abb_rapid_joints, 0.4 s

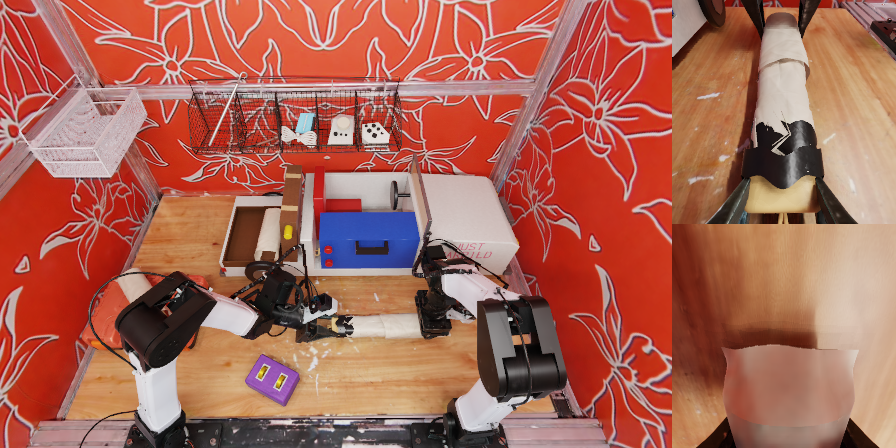R joints 5 92 52 -51 -3 95, 252 -275 26, -2 4 -100, -100 -1 2, 57. L joints -38 112 43 27 45 31, 250 -39 31, -1 -89 -46, -100 1 1, 42. Camera -127 -54 874, 65 1 -76, 0 -100 -1
T_ROB_R: MoveAbsJ [5.2,92.1,52.4,-51.0,-2.7,94.6], vmax, fine, tool0;
T_ROB_R: g_MoveTo 56.6;
T_ROB_L: MoveAbsJ [-37.8,111.6,43.4,26.9,45.2,31.3], vmax, fine, tool0;
T_ROB_L: g_MoveTo 42.4;

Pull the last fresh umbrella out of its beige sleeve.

T_ROB_R: MoveAbsJ [4.4,92.2,52.4,-51.2,-1.8,94.5], vmax, fine, tool0;
T_ROB_R: g_MoveTo 16.6;
T_ROB_L: MoveAbsJ [-29.0,102.0,37.3,14.2,53.7,40.7], vmax, fine, tool0;
T_ROB_L: g_MoveTo 0.0;
